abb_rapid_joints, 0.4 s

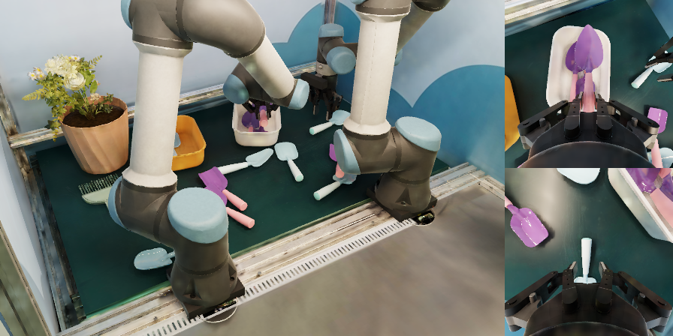R joints -203 -84 132 -138 -90 -127, 428 -340 69, 0 0 -100, 97 25 0, 46. L joints -238 -70 115 -154 -85 -31, 455 -117 110, 26 -23 -94, -45 -89 10, 22. Camera -633 538 830, 70 -40 -59, -49 -87 0
T_ROB_R: MoveAbsJ [-202.7,-84.0,131.9,-138.0,-90.2,-127.4], vmax, fine, tool0;
T_ROB_R: g_MoveTo 46.1;
T_ROB_L: MoveAbsJ [-237.7,-70.3,114.7,-154.3,-84.7,-30.8], vmax, fine, tool0;
T_ROB_L: g_MoveTo 21.6;

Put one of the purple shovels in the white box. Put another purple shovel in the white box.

T_ROB_R: MoveAbsJ [-204.0,-84.0,133.2,-139.1,-90.7,-126.2], vmax, fine, tool0;
T_ROB_R: g_MoveTo 46.2;
T_ROB_L: MoveAbsJ [-236.8,-63.7,114.3,-161.3,-86.6,-27.3], vmax, fine, tool0;
T_ROB_L: g_MoveTo 0.2;
